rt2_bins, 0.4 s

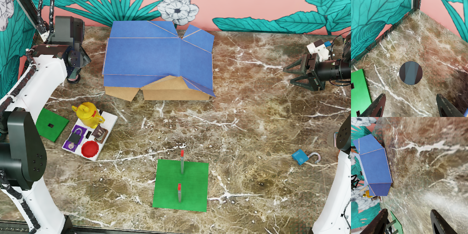R 518 -302 78, 22 76 -61, -17 -59 -79, 56. L 491 376 139, 47 44 -77, 68 -73 0, 71. Camera -3 3 873, 41 5 -91, 6 -100 -2

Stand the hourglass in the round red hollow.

0 128 128 128 128 128 128 107 155 138 120 125 112 126 66
